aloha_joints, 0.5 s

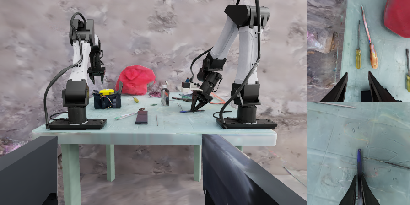R joints 16 91 39 -36 -32 -84, 199 -160 15, -11 52 -84, 98 19 -1, 9. L joints 8 127 114 -56 1 1, 514 378 110, 36 4 -93, 11 -99 0, 43. Camera -657 30 236, 98 0 -21, 0 -100 0
[0.137, 2.215, 1.989, -0.979, 0.023, 0.025, 0.47, 0.279, 1.588, 0.688, -0.634, -0.556, -1.467, 0.09]

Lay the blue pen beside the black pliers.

[0.130, 2.074, 1.762, -0.925, 0.047, 0.068, 0.47, 0.270, 1.538, 0.762, -0.722, -0.553, -1.464, 0.00]
